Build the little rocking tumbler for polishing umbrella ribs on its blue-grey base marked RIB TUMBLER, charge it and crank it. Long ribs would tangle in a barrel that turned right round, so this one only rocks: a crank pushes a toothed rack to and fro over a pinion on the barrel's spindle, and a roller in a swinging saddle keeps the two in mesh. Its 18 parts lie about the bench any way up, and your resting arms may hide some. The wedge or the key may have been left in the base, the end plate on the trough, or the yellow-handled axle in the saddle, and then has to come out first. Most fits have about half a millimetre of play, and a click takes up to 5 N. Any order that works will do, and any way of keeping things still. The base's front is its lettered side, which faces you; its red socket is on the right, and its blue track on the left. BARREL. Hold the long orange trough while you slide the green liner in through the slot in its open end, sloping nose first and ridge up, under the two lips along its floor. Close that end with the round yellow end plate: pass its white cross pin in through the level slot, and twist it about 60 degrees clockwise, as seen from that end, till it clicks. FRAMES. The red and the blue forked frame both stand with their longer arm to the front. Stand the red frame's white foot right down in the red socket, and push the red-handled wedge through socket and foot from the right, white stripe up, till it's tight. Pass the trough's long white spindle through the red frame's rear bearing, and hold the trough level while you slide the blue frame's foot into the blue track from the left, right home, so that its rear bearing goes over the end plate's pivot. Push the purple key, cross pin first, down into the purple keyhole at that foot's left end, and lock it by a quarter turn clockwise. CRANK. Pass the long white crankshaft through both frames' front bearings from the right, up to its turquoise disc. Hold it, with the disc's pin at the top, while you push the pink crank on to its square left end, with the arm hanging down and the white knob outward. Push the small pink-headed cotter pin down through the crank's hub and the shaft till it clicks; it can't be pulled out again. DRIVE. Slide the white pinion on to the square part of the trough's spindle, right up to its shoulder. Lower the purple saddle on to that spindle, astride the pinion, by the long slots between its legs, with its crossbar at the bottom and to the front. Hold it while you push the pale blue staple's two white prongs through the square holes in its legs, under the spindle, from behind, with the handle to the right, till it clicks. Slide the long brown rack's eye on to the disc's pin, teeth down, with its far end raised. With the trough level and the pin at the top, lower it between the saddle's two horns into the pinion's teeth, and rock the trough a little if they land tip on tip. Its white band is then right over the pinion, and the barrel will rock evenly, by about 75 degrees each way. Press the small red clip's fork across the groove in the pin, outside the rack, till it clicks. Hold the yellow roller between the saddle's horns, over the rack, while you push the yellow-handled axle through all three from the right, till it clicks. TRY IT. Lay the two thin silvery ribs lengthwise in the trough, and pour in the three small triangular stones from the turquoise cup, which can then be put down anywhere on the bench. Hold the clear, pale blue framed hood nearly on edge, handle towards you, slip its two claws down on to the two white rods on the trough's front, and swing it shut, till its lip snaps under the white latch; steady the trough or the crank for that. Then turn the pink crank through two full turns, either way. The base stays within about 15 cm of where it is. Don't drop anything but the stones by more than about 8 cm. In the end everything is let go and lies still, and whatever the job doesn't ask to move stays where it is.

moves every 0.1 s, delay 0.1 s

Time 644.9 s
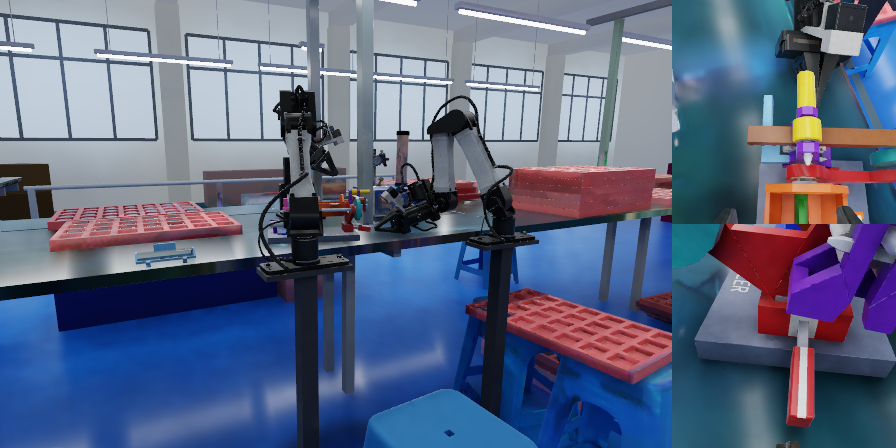C510 R528567583408534480476490596000 L499521593576565504514489402044

R491499506501504501500 L502498488493500499500
R490497506501504501500 L502499488493500499500
R490496506501504501500 L502499488493500499500
R491496506500504501500 L501499488493500499500
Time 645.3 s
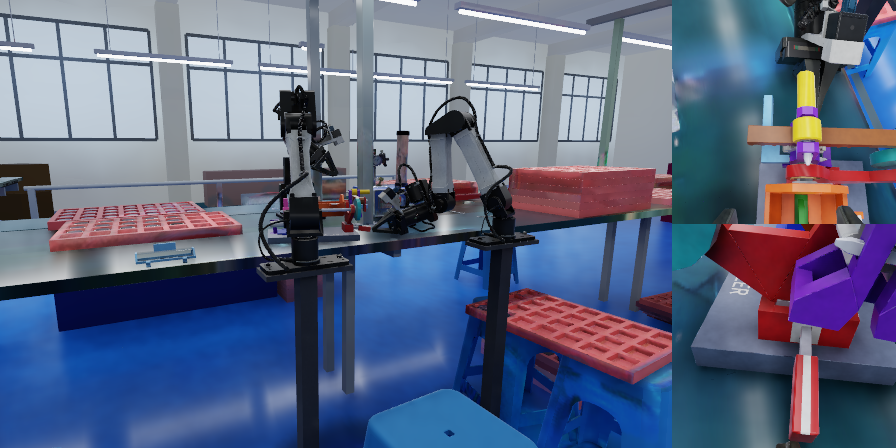C510 R526567582408534480476489596000 L499521593576565504514489402044

R492495507500503501500 L502499488493500499500
R491494507500503501500 L502499488493500499500
R491494506500503501500 L502499488493500499500
R491492505501503502500 L501499488493500499500
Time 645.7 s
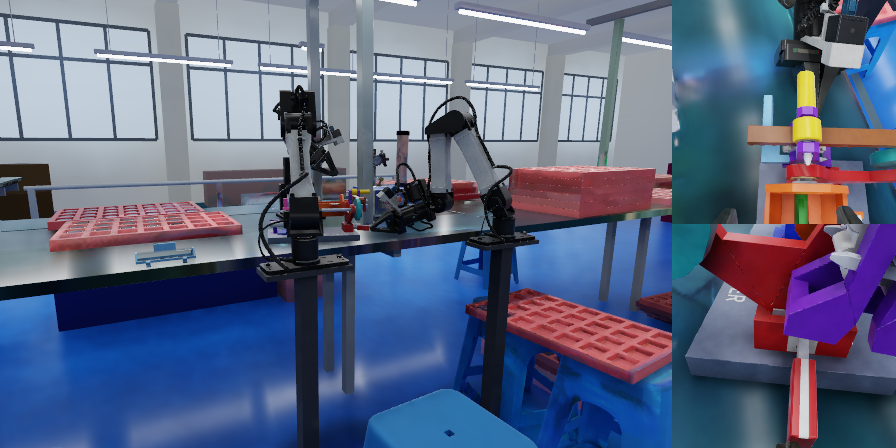C510 R525567583408534480476490596000 L499521593576565504514489402044

R489489505502503503500 L502498488493500499500
R488488505502502503500 L502499488493500499500
R487486505503502504500 L502499488493500499500
R485484504503501505500 L501499488493500499500
R484483504504501506500 L502499488493500499500
R482480503504501507500 L502499488493500499500
R480478503505500508500 L502499488493500499500
R480478503505500508500 L502499488493500499500
R500500500500500500500 L502499488493500499500
L502499488493500499500
L501499488493500499500
L501499488493500499500
R500499500 L502499488493500499500
R502499499 L502499488493500498500
R502498500 L502499488493500498500
R503497501500500502500 L502499488493500499500
R503495502500501504500 L502498488493501499500
R502493503500501506500 L502499488493500499500
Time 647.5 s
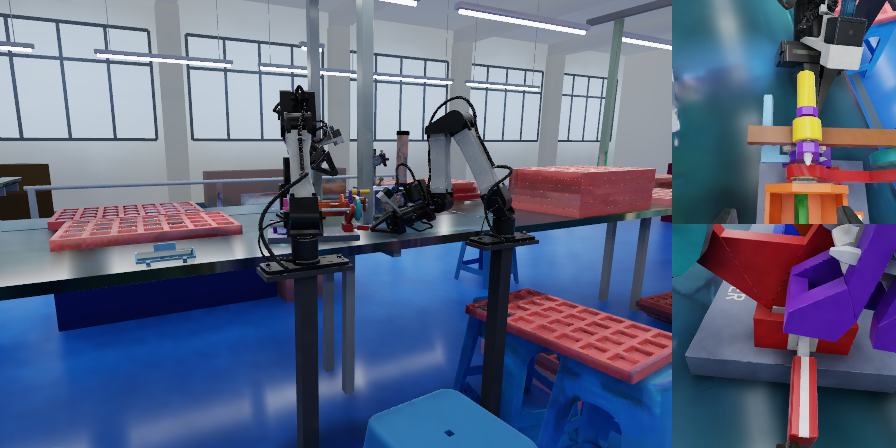C510 R525567582408534480476491597000 L499521593576565504514489402044

R501492503501501507500 L502499488493500498500
R502494504500502507500 L502499488493500499500
R504496504500503506500 L502498488493500499500
R505498505499503505500 L502498489493500499500
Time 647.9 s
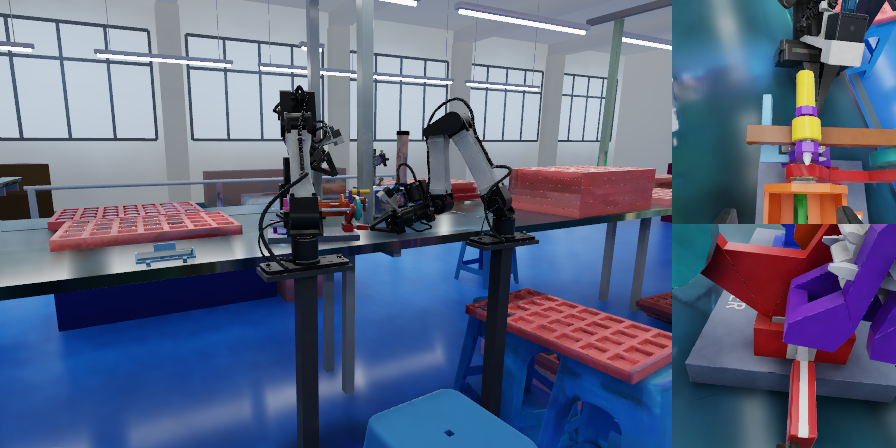C510 R524566583407530480476489596000 L499521592576565503514488402044

R505499504499503504500 L502498489493500499500
R505498504499502503500 L502498489493500499500
R505498503499502503500 L502498489494500499500
R505498503499502502500 L502498489493500499500
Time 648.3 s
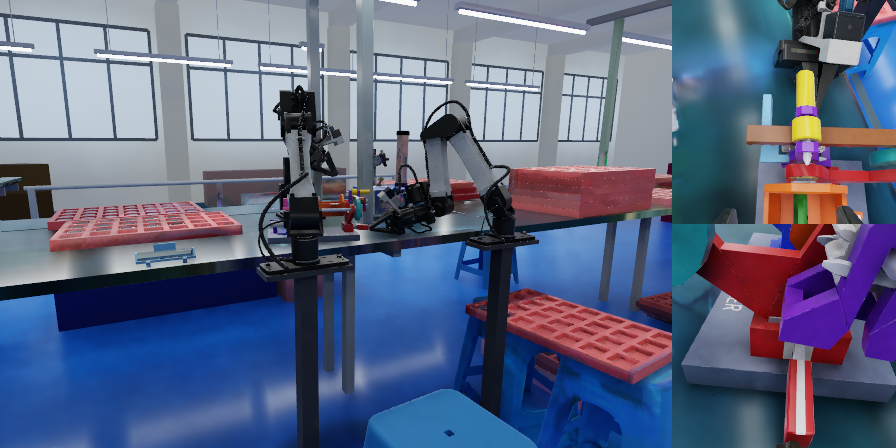C510 R524566583406528481477489597000 L499521592576565503514488402044

R505498503 L501498489493500499500
R505499503 L502498489493500499500
R504499502 L502498489493500499500
R503500501 L502498489493500499500
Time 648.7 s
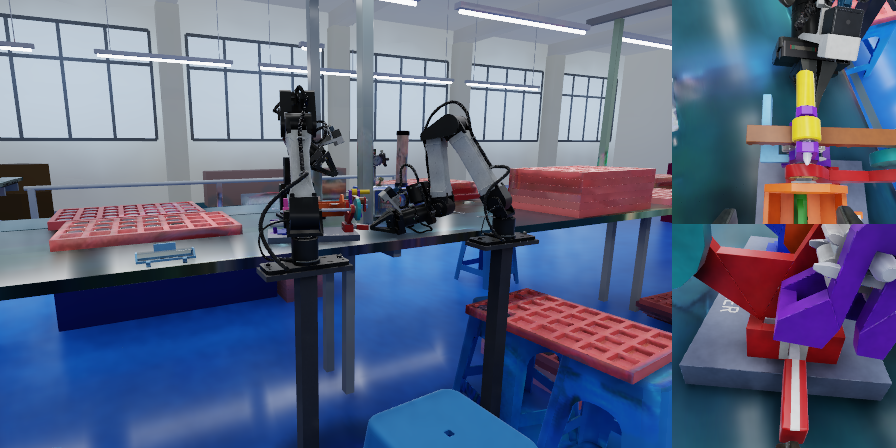C510 R525566584405527482479489597000 L499521592576565503514488402044

L501498489493500499500
L501498488493500499500
L502499488493500499500
L502499488493500498500
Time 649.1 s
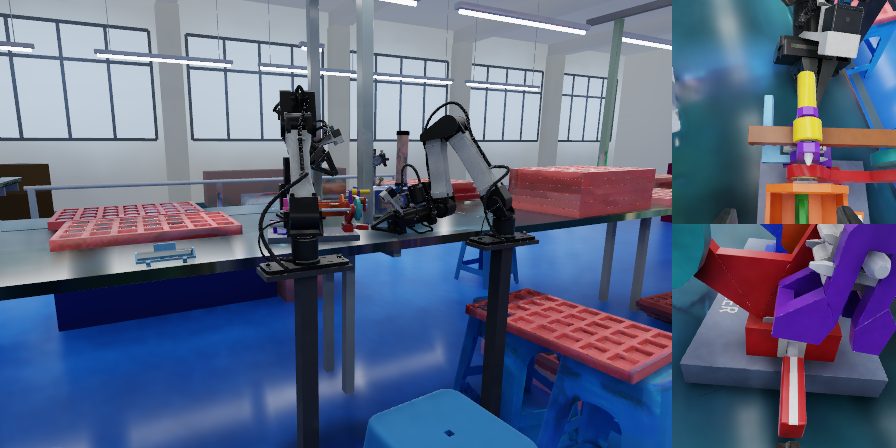C510 R525565584405526482479489597000 L499520593576565504514489402044

L502499488493500499500
L502499488493500499500
L502499488493500498500
L502499488493500498500
L502499488493500499500
L502499488493500499500
L502499488493500499500
L502499488493500499500
L502499488493500499500
L502499488493500498500
L502499488493500499500
L502499488493500499500
L502499488493500499500
R499501500 L502499488493500499500
R498502501 L502499488493500499500
R497501501 L502499488493500499500
R496500502 L502499488493500499500
R494497501 L502499488493500499500
R493495501 L502499488493500499500
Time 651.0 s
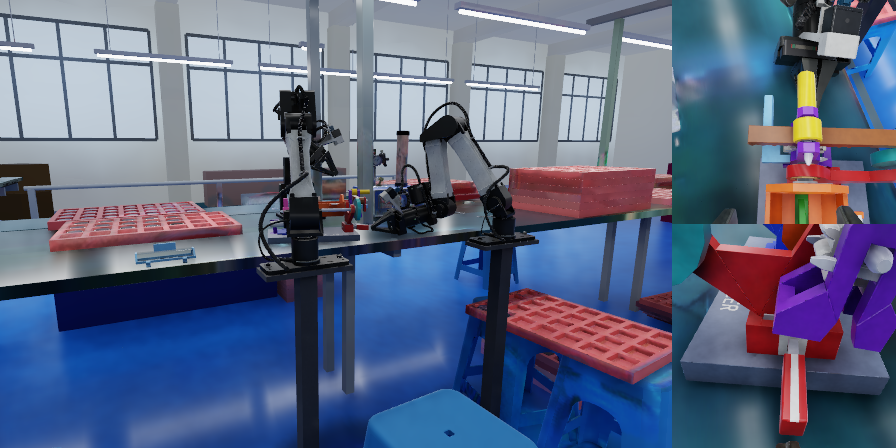C510 R526566584405527482479490597000 L499520593576565504514489402044

R492494501 L501499488493500499500
R491492502 L501499488493500499500
R490490503 L502499488493500499500
R489488504502501502500 L502499488493500499500
R488485504503500503500 L502499488493500499500
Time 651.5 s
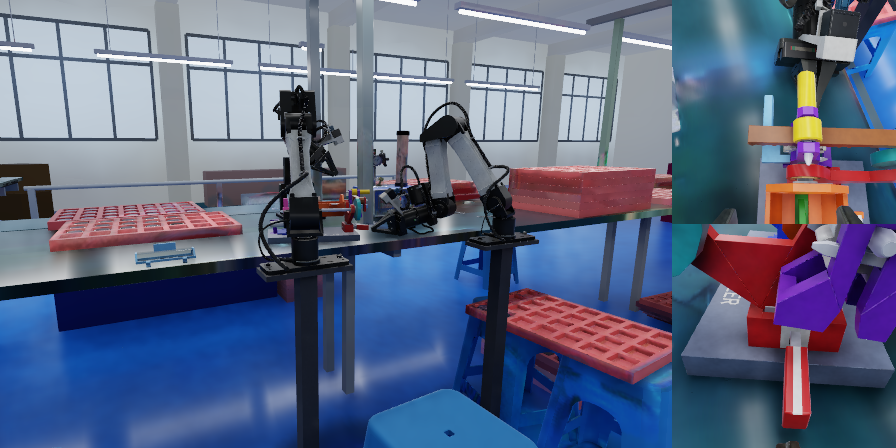C510 R526567584406528482479491597000 L499520593576565504514489402044

R487484503503500504500 L501499488493500499500
R486484503503500504500 L502499488493500499500
R486484503503500504500 L502499488493500499500
R486483503504500505500 L502499488493500499500
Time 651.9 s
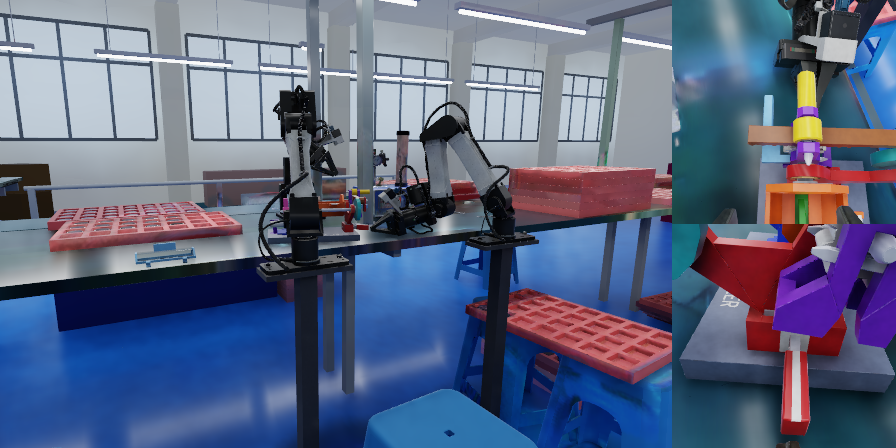C510 R525566583406528481478491597000 L499520593576565504514489402044

R486482503504501505500 L501499488493500499500
R485481502504500506500 L502499488493500499500
R484480502504500506500 L502499488493500499500
R483479504505500507500 L502499488493500499500
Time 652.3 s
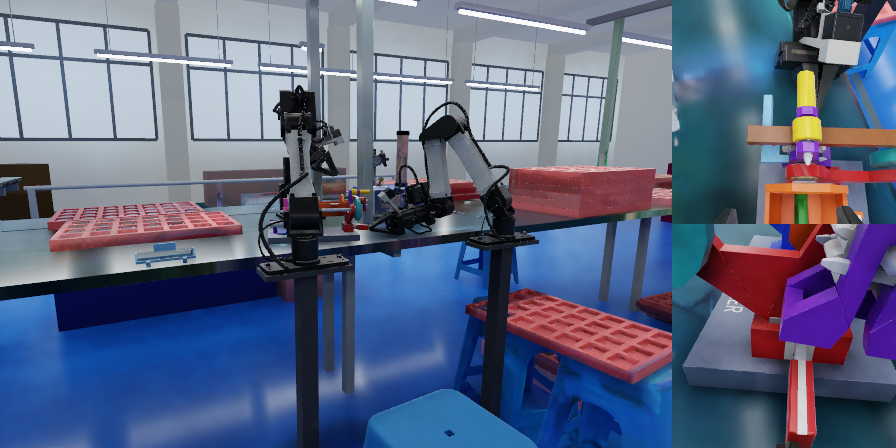C510 R524566583406527480477490597000 L499521592576565503514488402044

R482479503505500507500 L501498489493500499500
R483480503505500507500 L501498489493500499500
R486482503504501506500 L502498489493500499500
R488483504504501505500 L502498489493500499500
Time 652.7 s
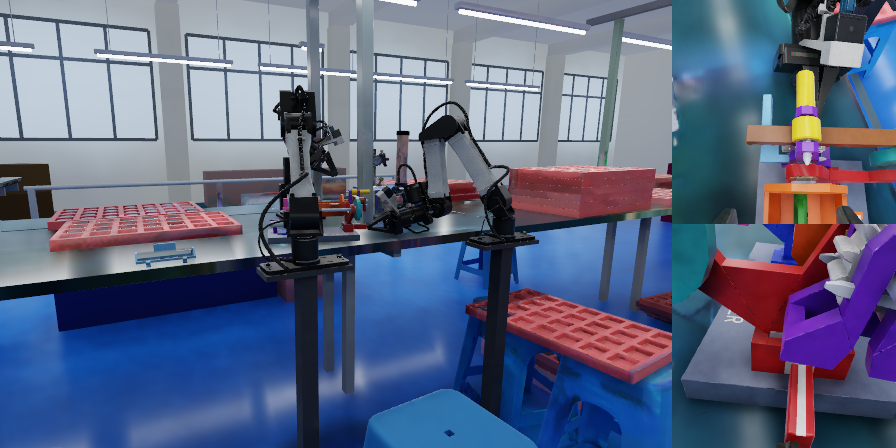C510 R522565582406526479476489596000 L499521592576565503514488402044

R489483505504502505500 L502498489493500499500
R489483505504502505500 L501498489493500499500
R489483505504502505500 L501498489493500499500
R490484505503501505500 L502498489493500499500
